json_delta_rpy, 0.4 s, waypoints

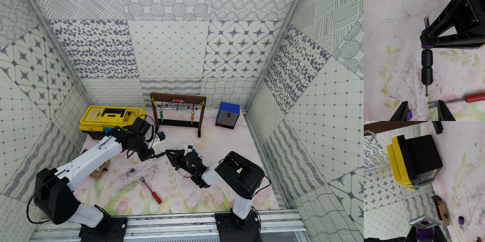R 312 17 120, 64 74 -20, -29 0 -96, 16. L 282 97 175, 19 -32 -93, -87 -49 -1, 34. Camera -97 -28 876, 64 -4 -77, -4 -100 2

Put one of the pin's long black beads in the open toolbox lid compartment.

{"right": {"position": {"x": 0.0, "y": 0.1, "z": 0.1}, "grip": 0.01}, "left": {"position": {"x": 6.4, "y": -22.2, "z": -29.5}, "rotation": {"roll": 1.2, "pitch": 1.7, "yaw": -0.1}, "grip": 0.40}}
